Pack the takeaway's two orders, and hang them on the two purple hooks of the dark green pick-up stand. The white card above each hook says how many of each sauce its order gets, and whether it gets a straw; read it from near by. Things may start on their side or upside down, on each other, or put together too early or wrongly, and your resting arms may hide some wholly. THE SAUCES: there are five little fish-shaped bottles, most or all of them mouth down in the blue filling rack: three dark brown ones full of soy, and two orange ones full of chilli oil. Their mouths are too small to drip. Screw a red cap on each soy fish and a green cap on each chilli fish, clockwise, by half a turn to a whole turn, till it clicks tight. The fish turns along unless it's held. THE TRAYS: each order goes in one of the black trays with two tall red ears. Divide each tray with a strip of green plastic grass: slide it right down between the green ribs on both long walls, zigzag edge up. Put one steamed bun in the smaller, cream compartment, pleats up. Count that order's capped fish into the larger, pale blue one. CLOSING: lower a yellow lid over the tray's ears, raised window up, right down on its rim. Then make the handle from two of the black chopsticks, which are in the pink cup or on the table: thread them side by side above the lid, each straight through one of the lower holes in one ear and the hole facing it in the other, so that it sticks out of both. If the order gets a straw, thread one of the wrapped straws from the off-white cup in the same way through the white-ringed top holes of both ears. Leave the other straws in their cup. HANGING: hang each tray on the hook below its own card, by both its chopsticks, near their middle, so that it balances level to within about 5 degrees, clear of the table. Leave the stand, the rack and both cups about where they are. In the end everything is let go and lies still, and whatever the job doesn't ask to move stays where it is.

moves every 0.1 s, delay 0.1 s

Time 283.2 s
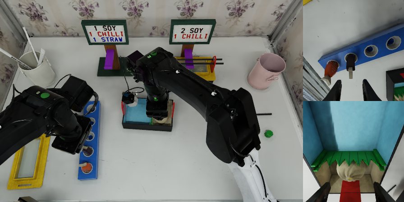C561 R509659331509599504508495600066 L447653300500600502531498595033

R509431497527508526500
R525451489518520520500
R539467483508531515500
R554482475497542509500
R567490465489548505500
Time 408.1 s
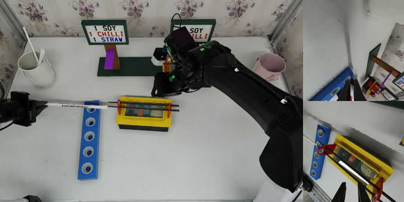C561 R503643337450586512582542539017 L409655338536568564506430572005

L508493513509503495497
L506496507506503495497
L507499504504503495497
L507501503503503495497
L506501502502503495497
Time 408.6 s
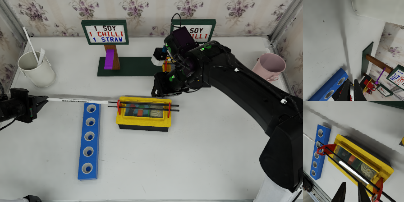C561 R503643337450586512582542539017 L410653341538563568505425566005

L505502502502502496497
L503503501501501497497
L502503500
hold
hold
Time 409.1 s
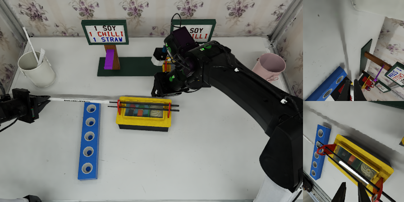C561 R503643337450586512582542539017 L411653341541561568504424565005

hold
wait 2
L502500497499498501497
L504500494500497501497
L507498492500495501497
L507493492502494503497
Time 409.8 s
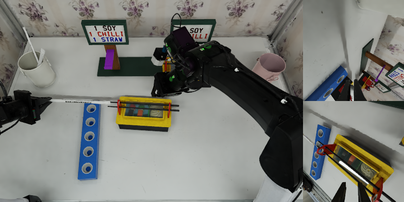C561 R503643337450586512582542539017 L413656339541562567501426567005

L504488496504493504497
L501489498504493504497
L501491501503495503497
L502493503502496503497
L502493504502498503497
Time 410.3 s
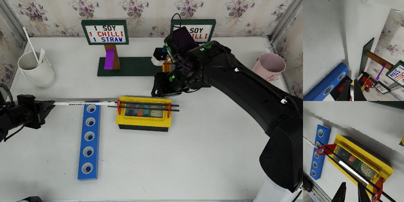C561 R503643337450586512582542539017 L416654337537561570499425566005

L501493503502498503497
L500493503502499503497
L499493503502499503497
L499493503503499503497
L498493503503499503497
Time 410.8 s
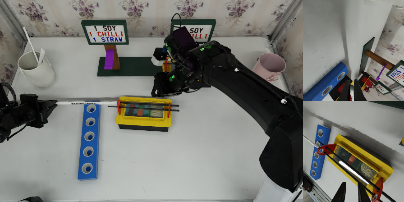C561 R503643337450586512582542539017 L417654338537561570499425566005

L497493502503499503497
L497493501502499503497
L497494501502499503497
L498494501502499503497
L499496501
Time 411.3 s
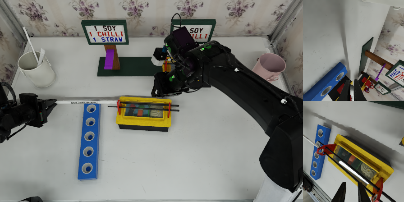C561 R503643337450586512582542539017 L417653338536561571500424565005

L499498501
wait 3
L501500500
L501499500
L502499501
L503499501500501500497
L504498502
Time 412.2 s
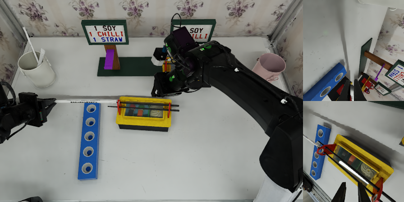C561 R503643337450586512582542539017 L417653338535561571501424565005

L504498502500502500497
L504498503
L504498504
L505498505500502499497
L505498506500502499497
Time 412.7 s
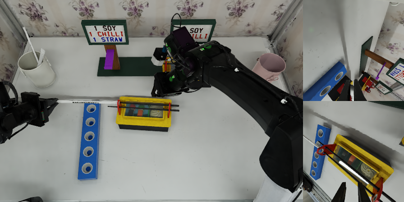C561 R503643337450586512582542539017 L419653338536561571502424565005

L505498507500503499497
L507498508500503499497
L507499508500503499497
L507499508500503499497
L505500507
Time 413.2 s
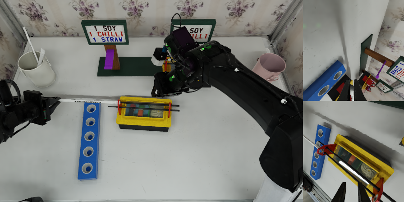C561 R503643337450586512582542539017 L421652339538561570504423564005

L503499507
L502499506
L501499505
L500499505
L499499505
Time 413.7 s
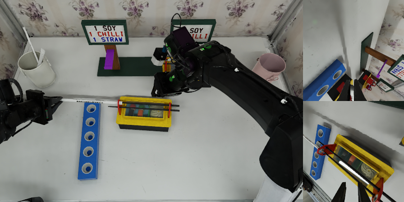C561 R503643337450586512582542539017 L422652340539561569505424564005

L500499505
L500499504
L500499503
L500499502
hold
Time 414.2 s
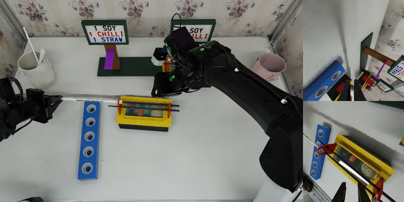C561 R503643337450586512582542539017 L422652341539561569505424564005

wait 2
L504500501
L508500502
L517500502500499499497
L522501502
L530502499499497499497
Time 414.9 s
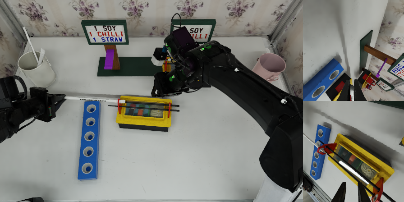C561 R503643337450586512582542539017 L427652342541560568506423564005

L534502496499496499497
L536501494500495499497
L534499494501495500497
L531499495501494500497
L529500496501494500497
